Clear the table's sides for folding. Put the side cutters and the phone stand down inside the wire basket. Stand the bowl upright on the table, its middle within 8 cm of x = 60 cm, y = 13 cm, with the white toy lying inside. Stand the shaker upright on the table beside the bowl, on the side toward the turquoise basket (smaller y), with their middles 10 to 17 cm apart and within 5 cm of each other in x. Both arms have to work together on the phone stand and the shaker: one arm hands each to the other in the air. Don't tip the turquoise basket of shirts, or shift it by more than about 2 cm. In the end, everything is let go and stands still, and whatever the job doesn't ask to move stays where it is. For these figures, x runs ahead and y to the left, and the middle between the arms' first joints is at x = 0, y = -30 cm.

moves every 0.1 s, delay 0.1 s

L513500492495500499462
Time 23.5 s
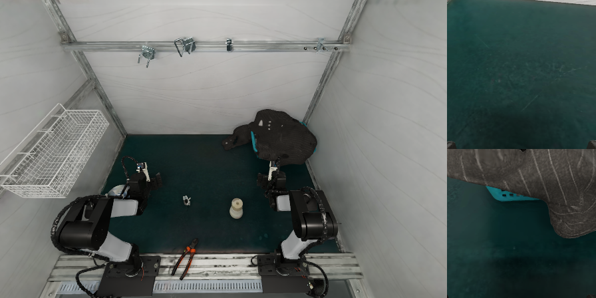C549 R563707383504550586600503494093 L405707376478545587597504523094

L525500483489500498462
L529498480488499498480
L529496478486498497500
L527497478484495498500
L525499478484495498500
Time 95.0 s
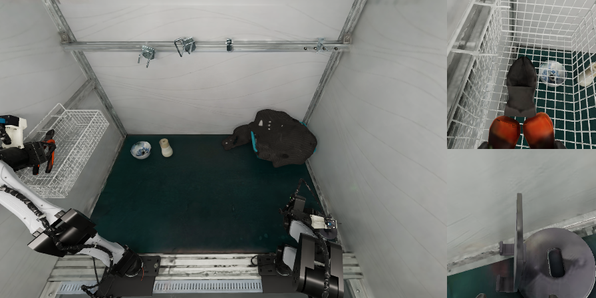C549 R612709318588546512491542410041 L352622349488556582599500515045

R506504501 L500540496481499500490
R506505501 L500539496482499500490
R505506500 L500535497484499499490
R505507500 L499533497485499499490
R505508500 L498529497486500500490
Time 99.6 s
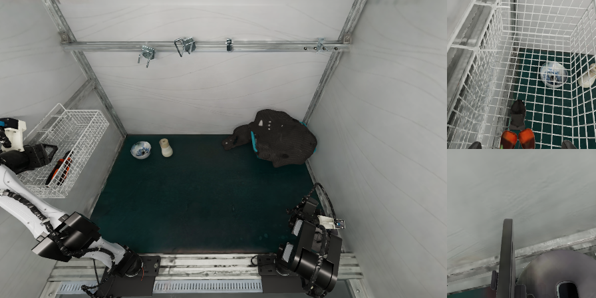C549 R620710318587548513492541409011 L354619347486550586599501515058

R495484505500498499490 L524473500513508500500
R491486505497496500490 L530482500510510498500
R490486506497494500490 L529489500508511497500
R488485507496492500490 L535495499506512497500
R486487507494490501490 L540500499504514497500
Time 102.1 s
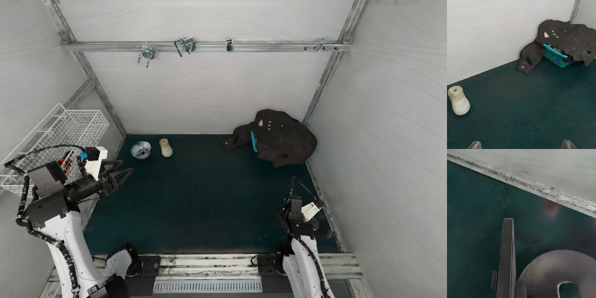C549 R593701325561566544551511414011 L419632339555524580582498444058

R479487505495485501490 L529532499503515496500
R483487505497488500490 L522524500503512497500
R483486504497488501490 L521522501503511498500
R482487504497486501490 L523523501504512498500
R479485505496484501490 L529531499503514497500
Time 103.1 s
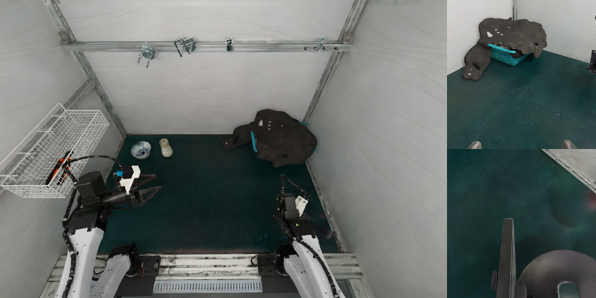C549 R579698328542573553577501437011 L444653335583517553554498416058

R482488504497488501490 L521522504503507499500
R481488503497486501490 L525522504505508499500
R478487504497484501490 L533528502504511499500
R482487504498487501490 L523523505503507499500
R477486505497483501490 L510512509503501499500
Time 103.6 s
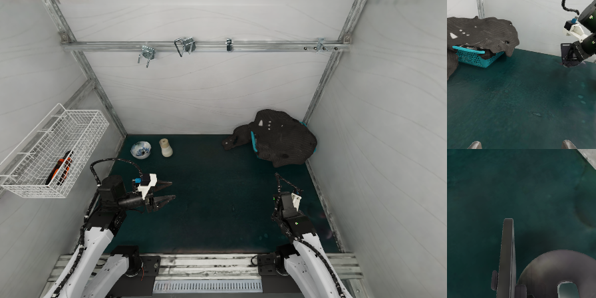C549 R573697329534576555586499449011 L455661332591515539540499408058

R472486505496480500490 L501504509503497499500
R465484506495475501490 L499503507502497500500
R463484506495473501490 L498506506
R464484505495473501490 L498508505
R463485504495472501490 L498508504
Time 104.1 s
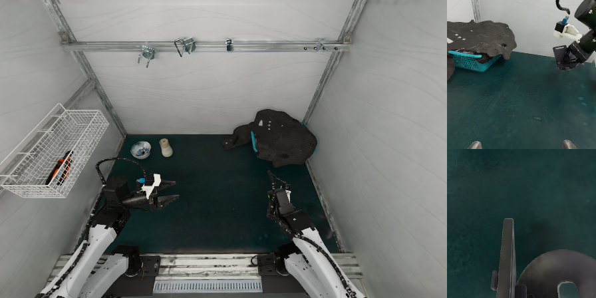C549 R563695332519580556596496473011 L456661334591512539539502408058

R462484504496471502490 L498508504
R461484505496471502490 L499507503
R460483505497471502490 L499503502
R459483505497470502490
R459482505498470503490
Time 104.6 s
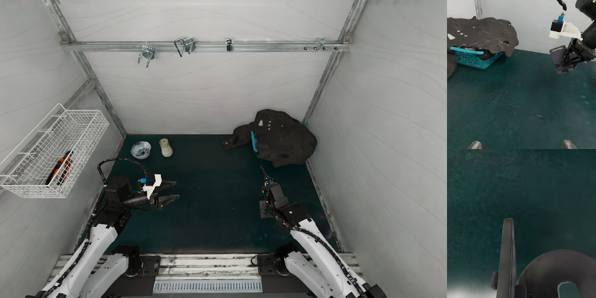C549 R548693335499586552599495511011 L456663335591513540540501408058

R459481505499470504490
R457481505500470505490
R456480506501469505490
R455478507502469506490
R455477508502469507490
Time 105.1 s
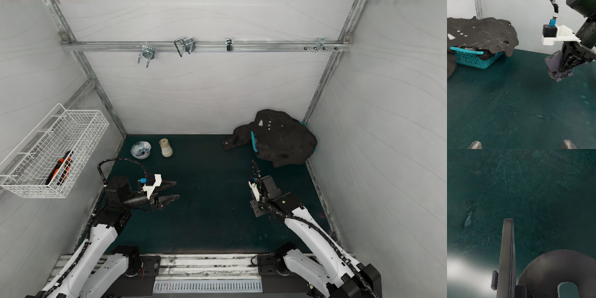C549 R536691336482589542590498544011 L456663335591513540540501408058

R454477507503469508490
R453478506503468508490
R452478505503468508490
R452477504503468509490
R452476504504468510490
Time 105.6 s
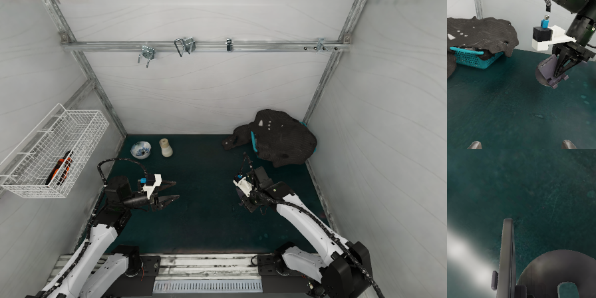C549 R523689339467589532572502569011 L456663335591513540540501408058

R453476503504468511490
R452477502503468511490
R452477501503468511490
R451477500503468512490
R452477499503468513490
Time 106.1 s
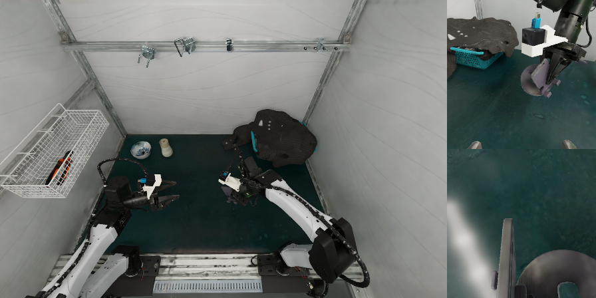C549 R508686342453586518544506590011 L456663335591513540540501408058

R453477498503468513490
R453477496502468514490
R453477494501468514490
R455477491500469514490
R458479489500470514490
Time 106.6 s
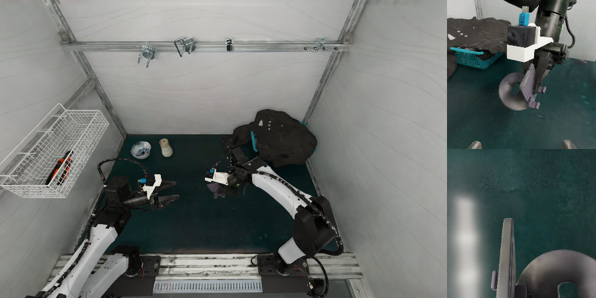C549 R490682346440580500506504600011 L456663335591513540540501408058

R463480487499473513490
R468481486498477512490
R478483486497483509490
R481483485497486508490
R483484485496487508490
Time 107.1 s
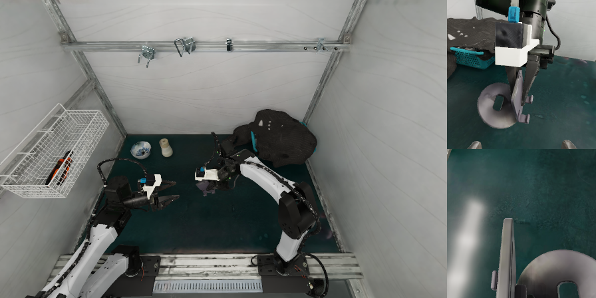C549 R480680347435575489484501599011 L456663335591513540540501408058

R482484486496488508490
R483486486495488507490
R484486486495489507490
R484485486495489507490
R484485486495490507490
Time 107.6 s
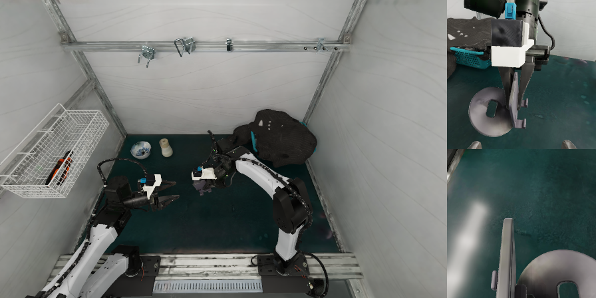C549 R476679347433572483474499597011 L456663335591513540540501408058

R487486485495491506490
R490487485495493505490
R492487485494495504490
R493487486494496504490
R492487486494496504490
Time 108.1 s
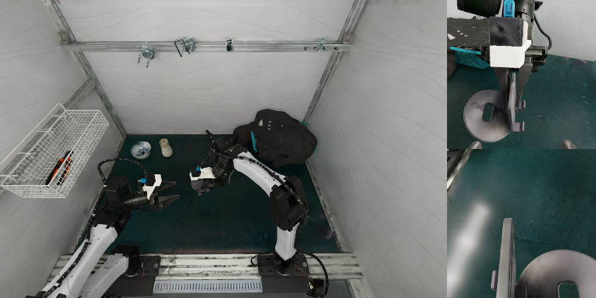C549 R474678347433571480469498595011 L456663335591513540540501408058

R493488486494496504490
R494490488495497503490
R497493491496498502490
R499497495
R500499498
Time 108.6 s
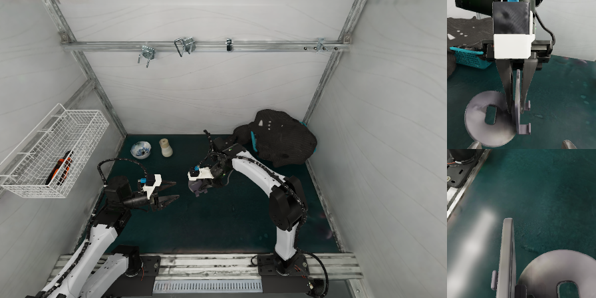C549 R472675343431568474466502594011 L456663335591513540540501408058

hold
hold
hold
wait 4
L506502503500500499476
L511505506500500498476
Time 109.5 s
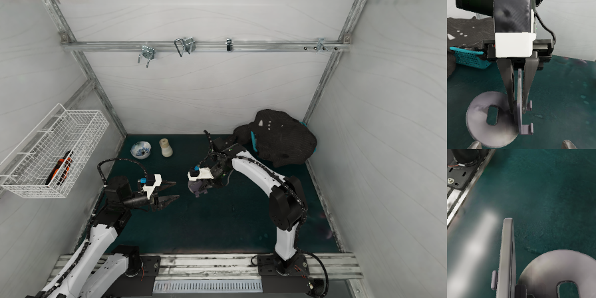C549 R472675343431567473466502594011 L456663335591513540540500408053

L515506510500499498486
L516508513500497498500
L516504515501496498500
L515502515503496498500
L515500515503495499500
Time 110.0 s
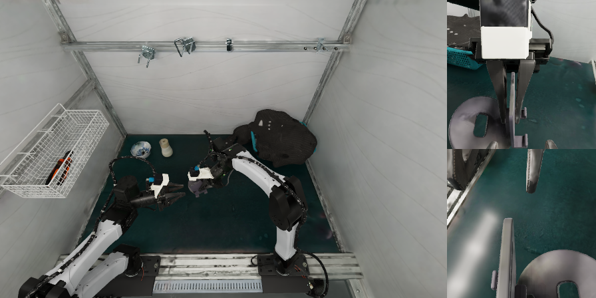C549 R472675343431567473466502594011 L463666336592513536537497407034

L514500514504495499500
L509499512503495499500
L507497512504495499500
L507497511504496499500
L509497510504496499500
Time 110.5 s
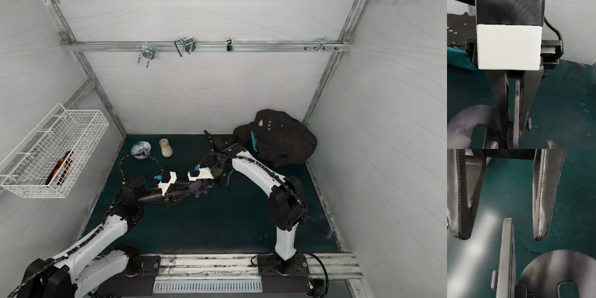C549 R472675343431567473466502594011 L468668338592513537538496408034

L506496509504496499500
L506494509504496499500
L506494509504497499500
L508495509503497499500
L506493509504497499500
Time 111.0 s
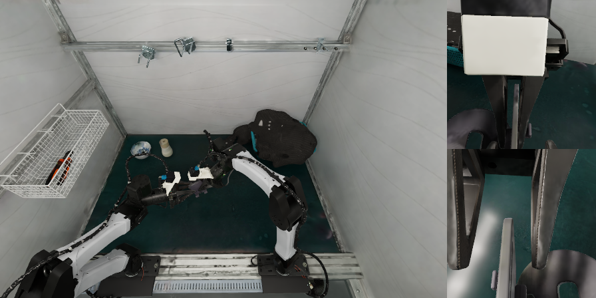C549 R472675343431567474466502594011 L471670339592515537538495408034

L504490508505497498500
L502488508506497498500
L501488508505497498500
L501488507505497498500
L501489506505497498500
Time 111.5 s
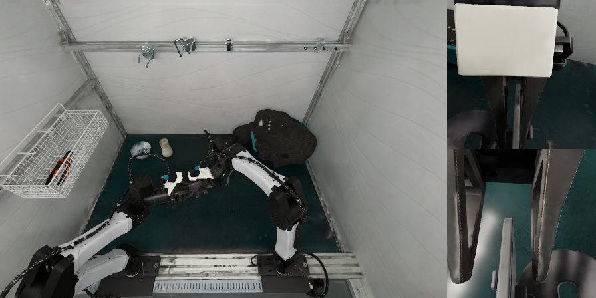C549 R472675343431567474466502594011 L472670340591515538539495408034

L501490505504498498500
L501492504503499499500
L501494503
L500496502
hold
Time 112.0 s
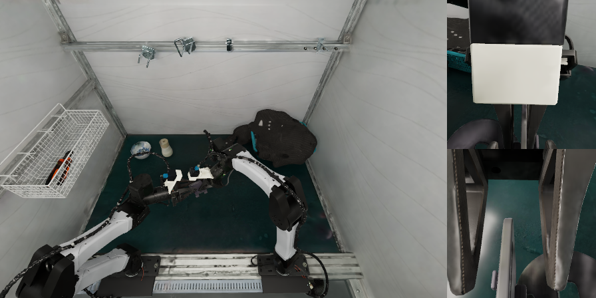C549 R472675343431568474466502594011 L472668342591512540541498409034

hold
hold
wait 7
L501501499500500500466
L501501499500500500466
L500501499500500500487
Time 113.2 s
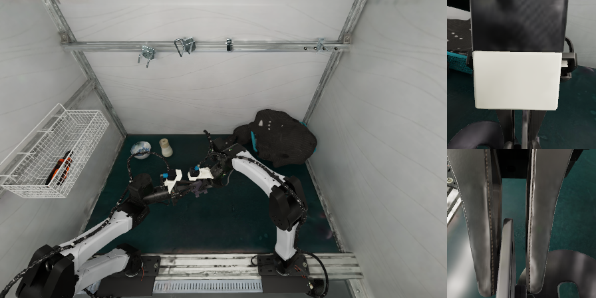C549 R472675343431568474466502594011 L472667342591511540540499408004

hold
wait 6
R499500501500500501523
R499500501500500500523
R500500500500500500518
hold
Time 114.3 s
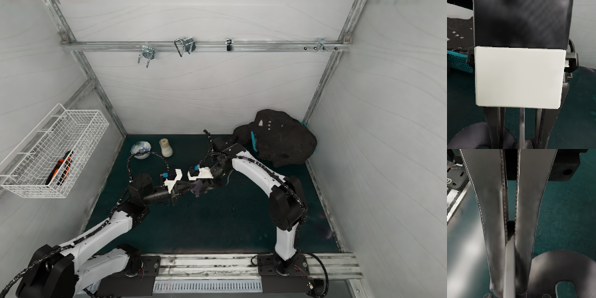C549 R472675344431567474466501594032 L472667342590512541542497409004

R501502498 L501501498
R501502498 L501501498
R507497500 L500501498
R513492502 L500501498
R517486504
R520484506
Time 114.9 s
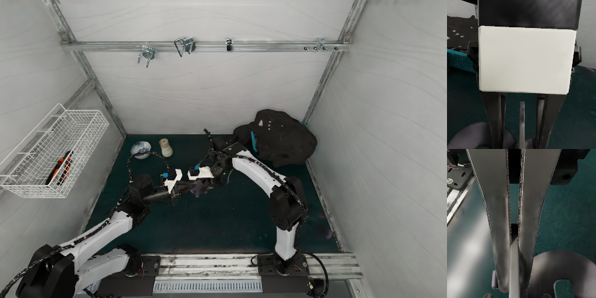C549 R473673344431568474466500594032 L472668342590512541542497409004

R522484505 L499498499
R523486502 L498497499
R528489500496502499500 L490493502500498500497
R534490499496504500500 L482489505498496499497
R542492497496508500500 L471484509497493499497
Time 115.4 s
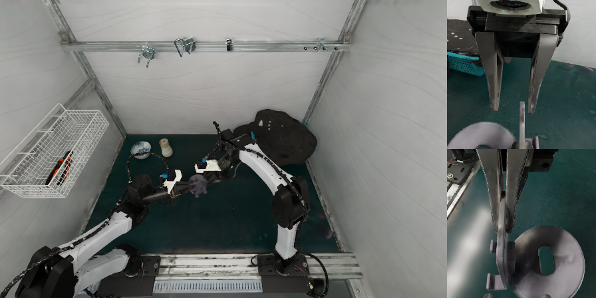C549 R481668348431569477468499595032 L471667342590511541541499409004

R547490493497510501500 L466479511496492499497
R542489490498509502500 L470478510495493498497
R541489490499510502500 L471472509495494498497
R541493491498511502500 L470471509494494498497
R545497492497512502500 L467470510493492497497
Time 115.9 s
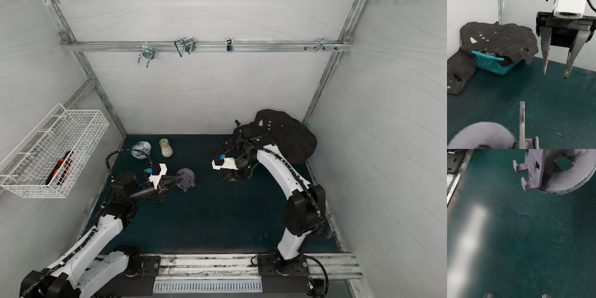C549 R497666350429569487482500598032 L458660346585511552552497415004

R533496492498509502500 L476477506494495497497
R517496490498504502500 L478478505493495497497
R504497489498500502500 L476475506493495497497
R501499489497499502500 L469468509493492496497
R501499489497499502500 L477473507494494497497
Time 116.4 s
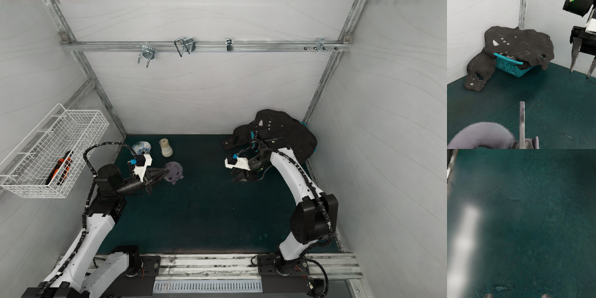C549 R508665351428569495492499600032 L446651350579511560561493421004

R501499489497499502500 L478476506493495496497
R500498490497499502500 L477476508492494496497
R500497493 L471470510492492495497
R500497496 L478474507494494496497
L479475507493494495497
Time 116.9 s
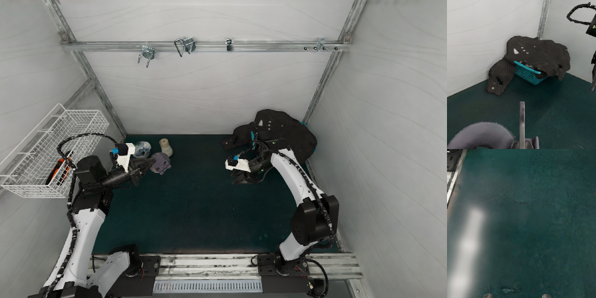C549 R508665348427568493491501600032 L435640354572510569569490429004

L477474507492494495497
L471467510493491494497
L478474507494493495497
L479476506493494495497
L477475508492493494497
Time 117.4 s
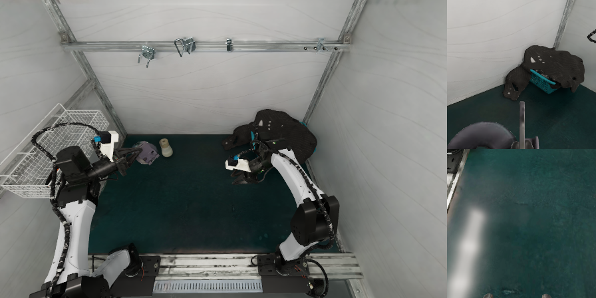C549 R508664348426567492491501600032 L426629357565511575576486437004

L471468511493491494497
L479476507494493494497
L479476506494493494497
L476475508493492493497
L469469511493489493497
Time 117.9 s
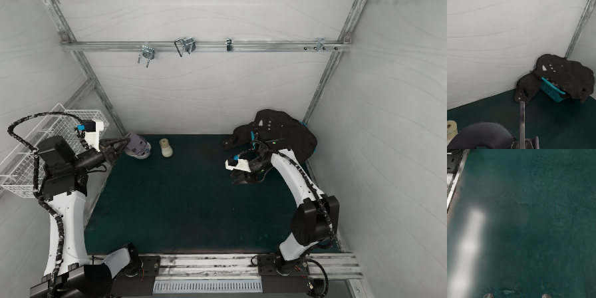C549 R508664348426567492491501600032 L417620361557511581581482445004

L477476508494492494497
L476479508494491493497
L473479510493489492497
L465473514494487492497
L472479511495489493497
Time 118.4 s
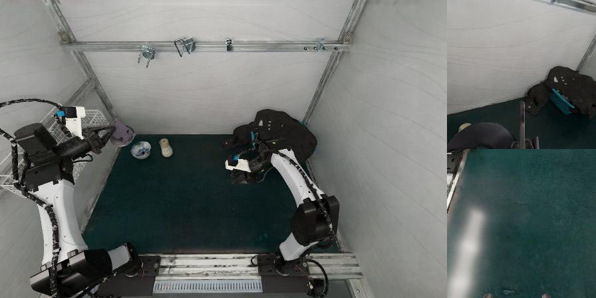C549 R508664348426567492491501600032 L407609365549511586586477454004

L471481510495488493497
L468482511494488492497
L461476514494485492497
L468483511495488493497
L467488511495487492497
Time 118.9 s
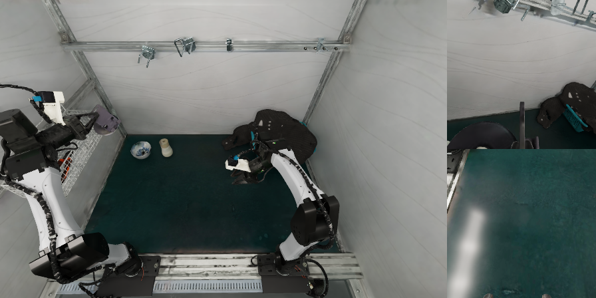C549 R508664348426567492491501600032 L395599370537510593590472467004

L464489512494487491497
L456484515495484491497
L465489512496487493497
L464496510496487492497
L461498511496486492497
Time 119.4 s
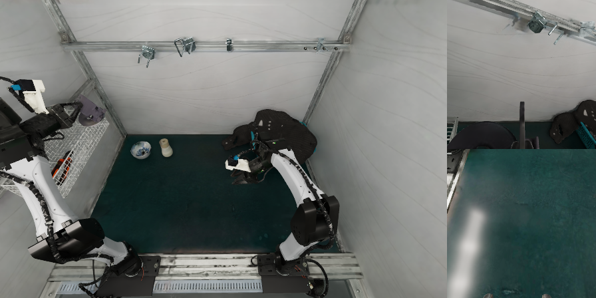C549 R508664348426567492491501600032 L384595374526511596592467479004

L452494513497484492497
L462496511497487493497
L461502510497487492497
L460507510497487492497
L456506510498486493497
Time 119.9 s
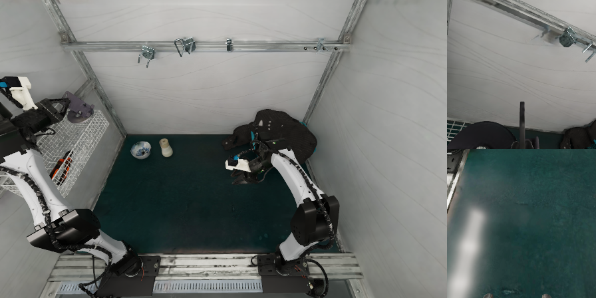C549 R508664348426567492491501600032 L371595379514513598592461492004

L456515510497486494497
L459521510496487496497
L469517506497489498497
L476527505495492498497
L480537505493494499497
